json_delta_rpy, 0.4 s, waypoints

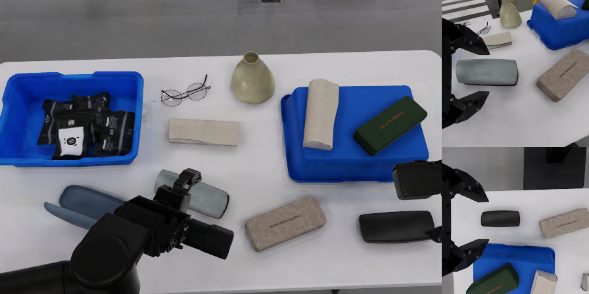R 363 -371 143, 9 1 -100, 100 3 9, 83. L 429 63 56, 50 -22 -84, -78 32 -54, 83. Camera 136 7 852, 46 -1 -89, -3 -100 0

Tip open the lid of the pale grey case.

{"right": {"position": {"x": 0.1, "y": -0.1, "z": 0.1}}, "left": {"position": {"x": -9.2, "y": 5.8, "z": -9.4}, "rotation": {"roll": 5.2, "pitch": 10.6, "yaw": 0.4}}}
